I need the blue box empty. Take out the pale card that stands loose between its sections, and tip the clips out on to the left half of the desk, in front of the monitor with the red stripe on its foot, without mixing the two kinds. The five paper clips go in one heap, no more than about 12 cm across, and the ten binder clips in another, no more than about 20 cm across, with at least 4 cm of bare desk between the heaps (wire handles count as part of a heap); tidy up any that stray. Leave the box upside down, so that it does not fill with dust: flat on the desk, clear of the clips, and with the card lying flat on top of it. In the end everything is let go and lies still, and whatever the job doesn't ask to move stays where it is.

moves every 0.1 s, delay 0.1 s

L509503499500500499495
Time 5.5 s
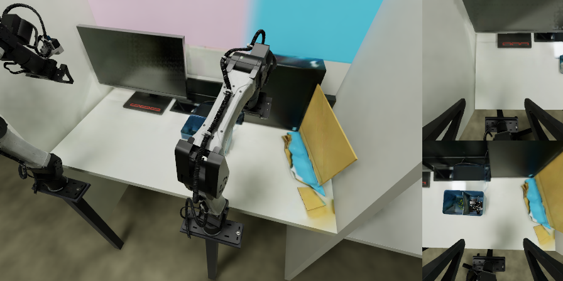C548 R526619388509589545597502476094 L356615431512587548597501475094

L518505499501500499495
L533509498502501498493
L541508498504499497495
R499505504498500500490 L553508498506497496493
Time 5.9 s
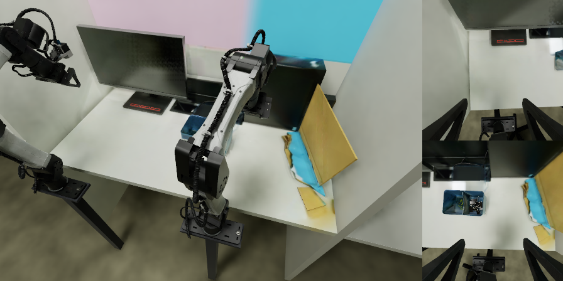C548 R526619388509589545597502476094 L365619430515588544595498470087

R498511507496500501490 L562509500508496494495
R497520514493501502485 L568511502509494493493
R496527519491502503490 L569511505509492492495
R496536525488503503485 L570510508509491492493
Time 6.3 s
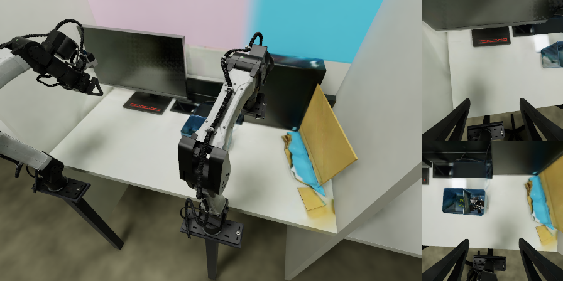C548 R525623390506591541597503477078 L388626425521587544593496463078

R496541529486504503490 L572513511509491492495
R496545532485504503484 L573516511508491492493
R496546532485505502489 L573516510508492491495
R496543530485505502485 L574514510508492490492
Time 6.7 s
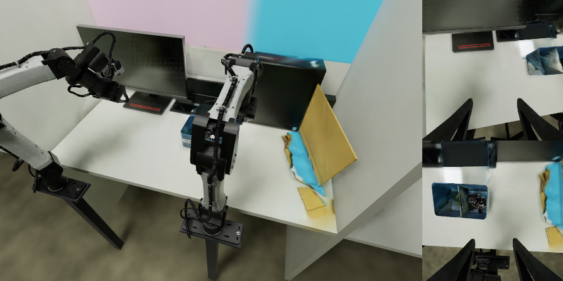C548 R522637399502597525597504476058 L412633424525584547593493463070

R496540530486505501490 L576512510509493490495
R497533528490505501489 L579509509509494489493
R496528525492504500493 L582502510510495488495
R496522519495503499500 L583499510510495486493
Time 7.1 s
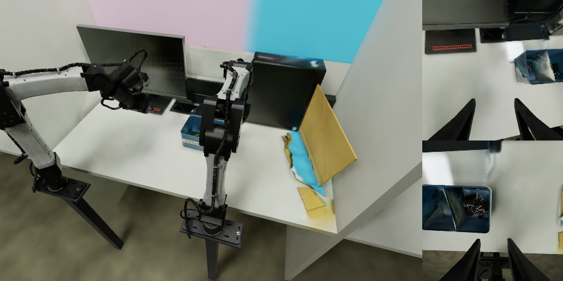C548 R520653408499600508596503474042 L436644423527583549593491463061

R496519516498503499500 L583500509510496487495
R497517513 L582503508509496488493
R497518510 L580504507508497489495
R497516505498502499500 L572504507507497490500
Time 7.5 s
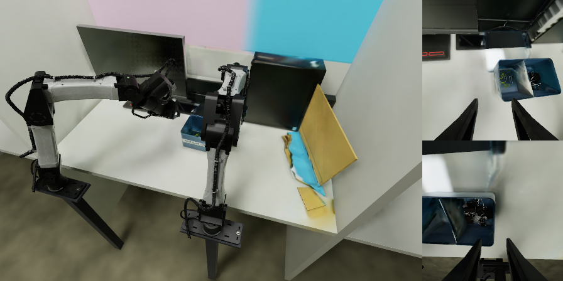C548 R518659413499600507596503472040 L462650423534578553591485462052

R498513501496501499500 L563504507507496491500
R499508499497501499500 L550503509506496493500
R500505497497501499500 L540504509505496495500
R500504497497501499500 L531504509505497496500
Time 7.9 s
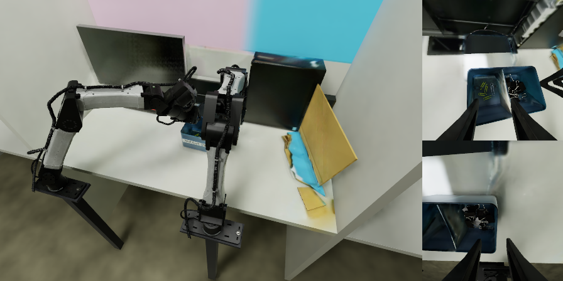C548 R518662415499600507596503472040 L482655423540574555590480461051

R499504496496501499500 L525506509504497498500
R499504495496501499500 L521509507503497500500
R499504495496501499500 L521510507503497500500
R499504495496500499500 L511509504502497502500
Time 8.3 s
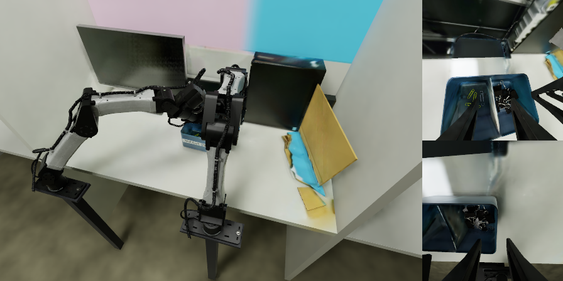C548 R518662415499600508596503471040 L492657425543571557589477462051

R499504495496500499500 L502507503502497503500
R499504495496500499500 L497503502502498503500
R499504495496500499500 L497500503502498503500
R499504495496500499500 L497500503502498502500
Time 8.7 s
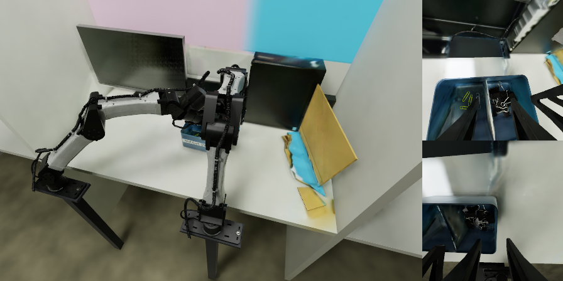C548 R518662415499600508596503471040 L494660425542571556590477462051

R499503496497501499500 L498500503502498502500
R500503496 L498501503502498502500
R500501496 L498501503503498502500
R500501496 L498501503503498502500
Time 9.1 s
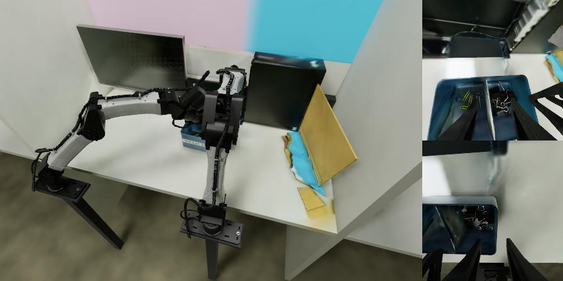C548 R518663415500600507596502471040 L494659425542571556590477462051

R500501496 L498501503502498502500
R500501497 L498501503502498502500
R500501497 L498501503502498502500
R500501497 L498501503502498502500
R500501497 L498501503502498502500
R500501497 L498501503502498502500
R500501497 L498501503502498502500
R499501497 L498502502
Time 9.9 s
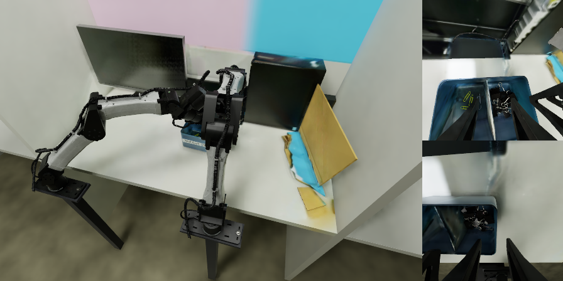C548 R518663415501600506596501471040 L494659426541571558590478463051

R499501497 L499503501
R500501497
R499501497
R499501497
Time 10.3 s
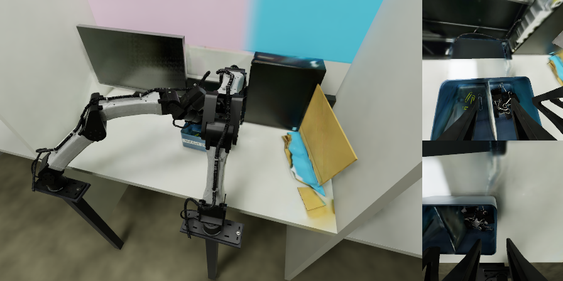C548 R518663415501600506596501470040 L494659426540571558591479463051

R500501497
R499501497
R499501497
R499501497
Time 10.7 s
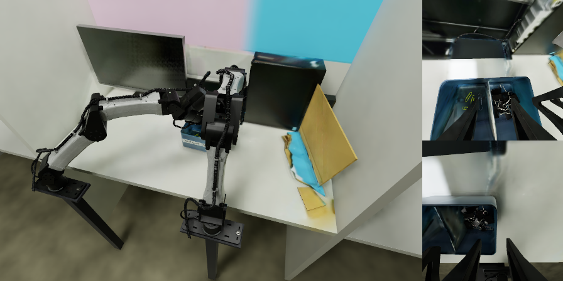C548 R518663415500600506596501470040 L494659426539571559591480463051

R499501497
R499500497
R500500498
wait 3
R500507498497499501500 L500507500500500501500
R500514497495500501500 L500515500499501502500
R500519497494500502492 L500523500499501503494
R500521496493500502492 L500529500499502504494
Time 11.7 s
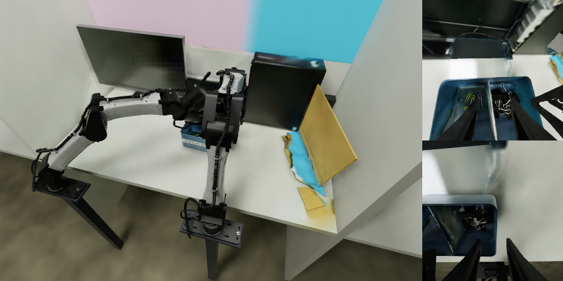C548 R518665414500600503596501470038 L494660426539571559591480464050

R501519496494500502491 L501532500499502504494
R501517496495500502495 L502531501499502504500
R501514497496500501500 L503526501499502503500
R501509498 L503517501
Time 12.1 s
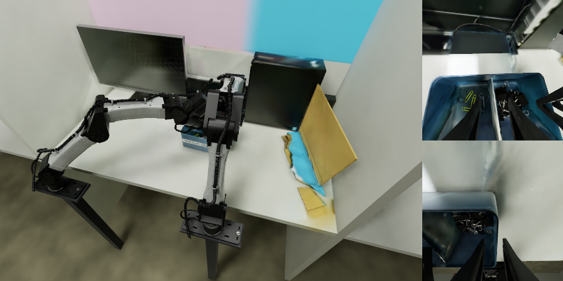C548 R517672413498600495595500470029 L493668426536574558592484464043

R501507499498500501495 L503512501
R502507499498500501495 L503509501
R502508500 L504511500500503500500
R501509500498500501500 L503514500500503501500
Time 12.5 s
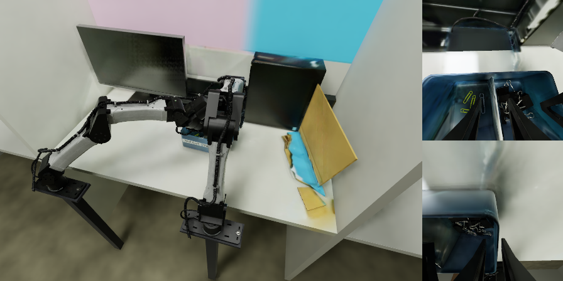C548 R517674412498600492595500470024 L494671426535574557592485464043

R501508500498500501500 L503515500499503501500
R501506500 L502515501499503501500
R502504500 L502513500499503501500
R502501500 L502510499500503501500
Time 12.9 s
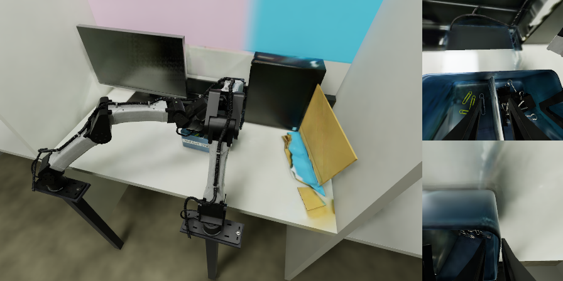C548 R517676412497599490595500470024 L494673426534575557592486464043

R501501501 L503510498499503501500
L502510499
L502509500
L502507500
R502501501 L503505499
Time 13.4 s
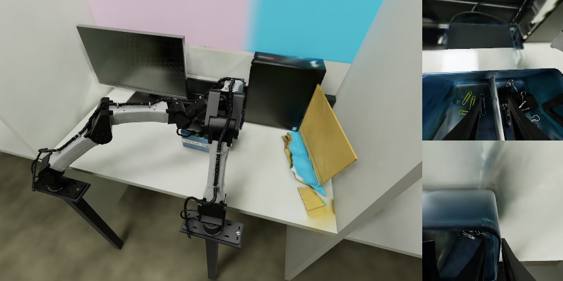C548 R517676412497599490595500470024 L494674426534575557592486464043

L503505499
L503505499
L503505499
L503504499
L503504500
L502504500
L503504499
L503504499
L503504499
L503503500
L503503500
L503504499
L503503499
L503503499
L503503500
L503503499
L503503499
L503503499
L503503500
L503503500
L503503499
L503503498
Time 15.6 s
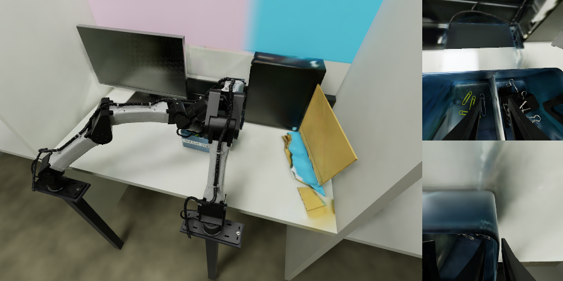C548 R517677412497599490596500470024 L494674426533575557592487463043

R500500500500500500485 L503503499500502499460
R500500500500500500485 L503503499499502499460
R500500500500500500492 L503503499499502499479
L503503499
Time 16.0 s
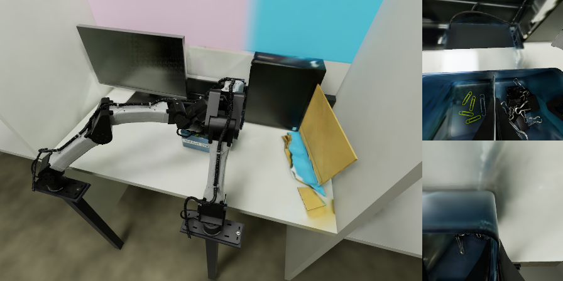C548 R517677412497599490596500470009 L494674426533575557592487463003

L503503498
L503503498
L503504498
L503505498
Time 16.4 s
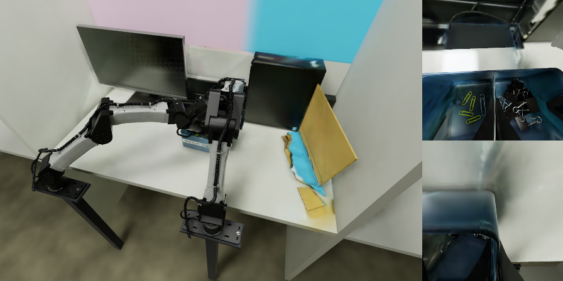C548 R517677412497599490596500470008 L494674426533575557592487463002

R508500497 L502505499
R516500494 L502505499
R523499492 L502505498
R525498492 L502506498
R526497492 L502505498
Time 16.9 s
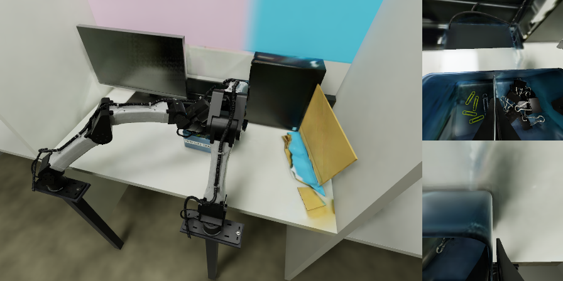C548 R522677411496599490595501469008 L494674426534575557592487463002

R526497492 L502505498
R526497492 L502505498
R526497491 L502505498
R527497491 L502505498
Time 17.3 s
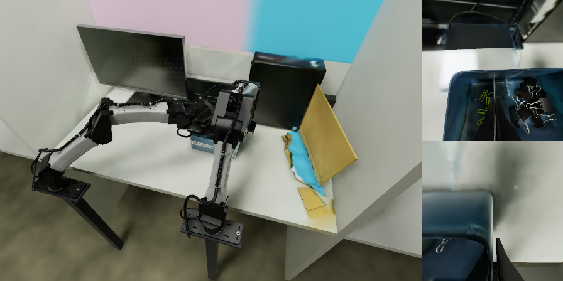C548 R530677408495599490595502469008 L494674426534575557592487463002

R527497491500498498500 L502505498
R520497494500498497500 L501505498
R514497497499498497500 L496506500
R506496500499498497500 L493495502501500502498
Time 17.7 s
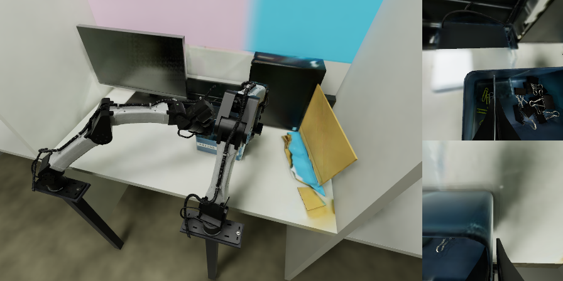C548 R535677406494599491595503470008 L496674425538574556591483461002

R501495501499499497500 L493483503501500500498
R498494503499499497500 L492468503502500498498
R494494504499499497500 L491453503503500495498
R496494503499500497500 L491454503503500495498
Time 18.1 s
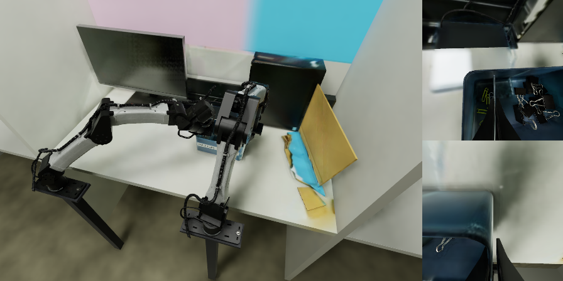C548 R535677406494599491595503470008 L496674425538574556590483461002

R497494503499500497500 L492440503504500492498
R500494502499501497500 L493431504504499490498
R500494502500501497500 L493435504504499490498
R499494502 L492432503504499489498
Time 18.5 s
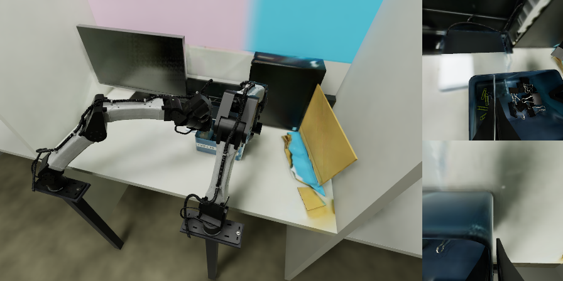C548 R534677407495599490596502471008 L495665424541571556589480460002

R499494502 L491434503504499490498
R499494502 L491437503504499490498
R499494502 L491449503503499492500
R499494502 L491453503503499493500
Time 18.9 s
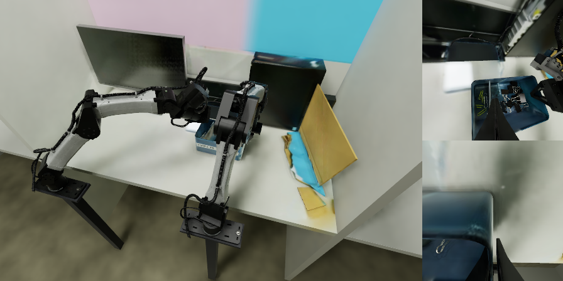C548 R534677407495599490596502471008 L495653424546567558588474460000

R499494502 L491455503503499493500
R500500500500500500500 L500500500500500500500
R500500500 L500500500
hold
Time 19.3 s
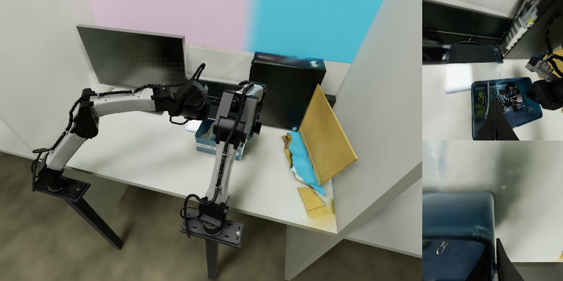C548 R534677407496599490596501471008 L495651424548566558587473460000

hold
L502508501500500501514
L504517501499501503510
L505523501499501504515
L506521501499501503508
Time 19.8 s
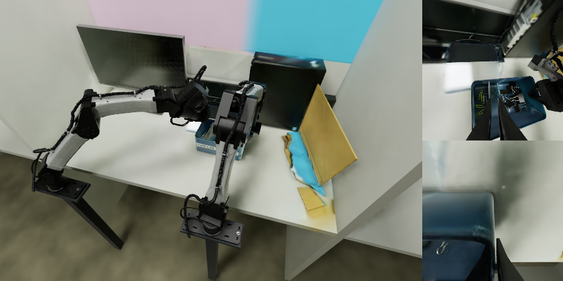C548 R534677407496599490596501471008 L495654424546567558588474460012

L505514501499501502505
L505501501
L505498501500501499510
L504499501500502500510
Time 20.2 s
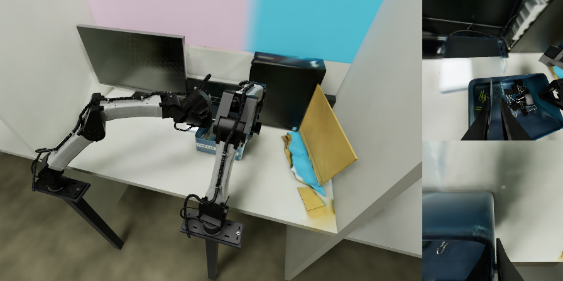C548 R534677407496599490596501471008 L496661425544569557589477460020

L503503500499502501505
L503505500
L503506500
L503506500499501502500
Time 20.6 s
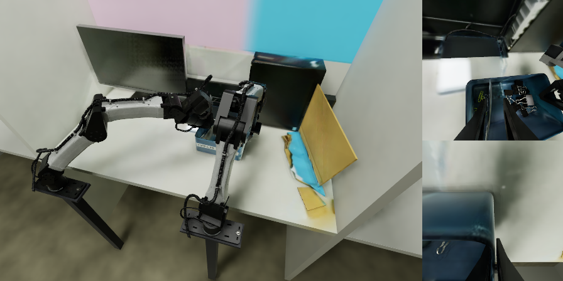C548 R534677407496599490596501471008 L497663425544570557589478459027

L502503500
hold
L498498499
L499497500
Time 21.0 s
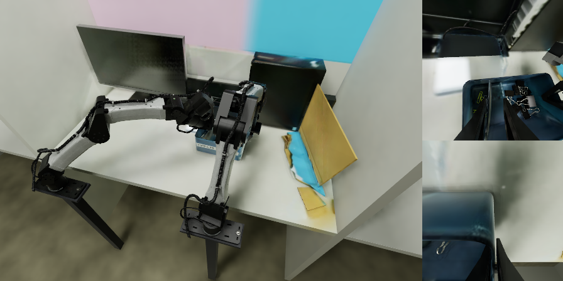C548 R534677407496599490596501471008 L498665425543570557589478459027

L499497500
L499497500
L499498499
L499498499
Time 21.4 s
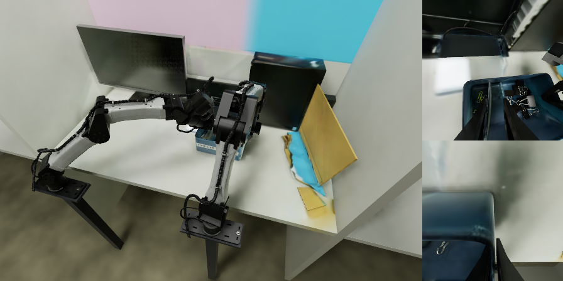C548 R534677407496599490596501471008 L498665425543570557589478459027

L499498499
L499498500
L499498499
L499498499
L499498500
L499498500
L499498499
L499498500
L499498500
L499498500
L499498499
L499498499
L499498499
L499498500
L500498500
L499498500
L500497500
L499498499
L499498500
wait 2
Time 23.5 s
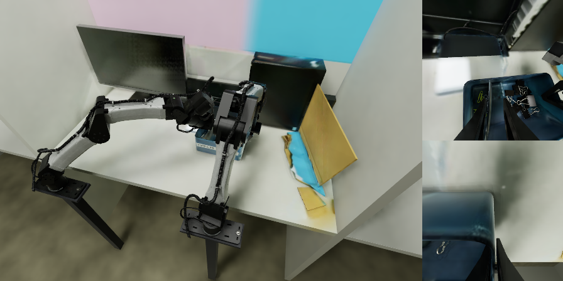C548 R534677407496599490596501471008 L498665425543570556589479459027

L499505499499501501500
L499513499499501502500
L499512500
L498518500498501503500
L499521500498501504500
L498523500498500504500
L498520500499500504500
L498514500
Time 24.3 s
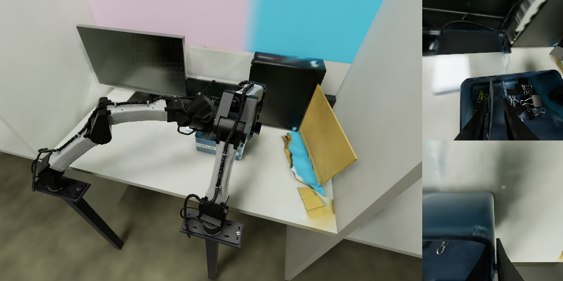C548 R534677407496599490596501471008 L498669425541572555589481459027

L498510500499500502500
L498512500
L498515500499500503500
L498516500499500503500
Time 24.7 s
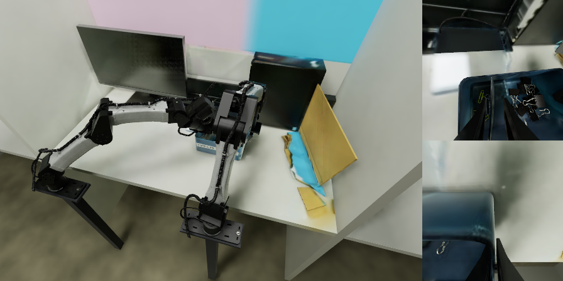C548 R534677407496599490596501471008 L498671425541573555589481459027

L498515500
L498509500
L498508501
L498508500
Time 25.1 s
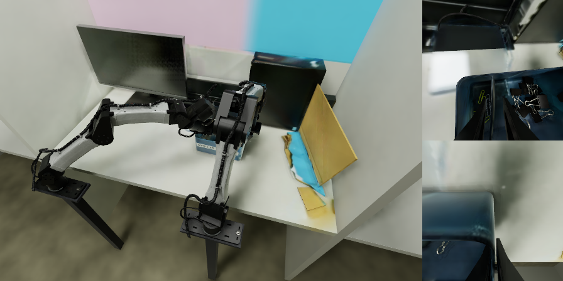C548 R534677407496599490596501471008 L498673425540573555589482459027

L498508500
L498508500
L498508501
L498508501
L498508500
L498508500
L498508500
L498508500
L498508500
L498508501
L498508500
L498507500
L498507500
L498508500
L498507500
L498507500
L498507500
L498507500
L498508500
L498508500
L498507500
L498508500
L498507500
L498507500
L498507500
L498507500499500502485
L498508501499500502485
L498505500499500501492
L499498500
